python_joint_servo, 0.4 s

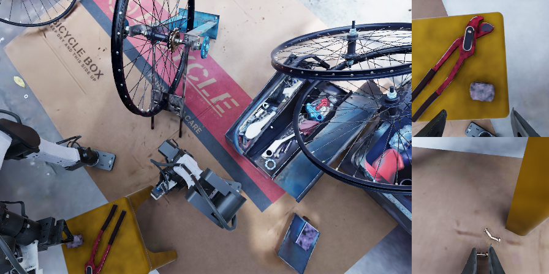R joints 63 70 16 -32 -53 -86, -59 -85 28, -69 40 -60, 48 88 3, 12. L joints -143 85 114 -93 3 8, -236 98 333, -38 -23 -90, -48 88 -2, 74. Camera 24 -340 1013, 16 15 -98, 22 -97 -11
right.servo_j([1.105, 1.225, 0.281, -0.558, -0.922, -1.509])
right.gripper.move(0.012)
left.servo_j([-2.491, 1.487, 1.985, -1.623, 0.060, 0.140])
left.gripper.move(0.074)

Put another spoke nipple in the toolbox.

right.servo_j([1.100, 1.220, 0.274, -0.559, -0.948, -1.500])
right.gripper.move(0.007)
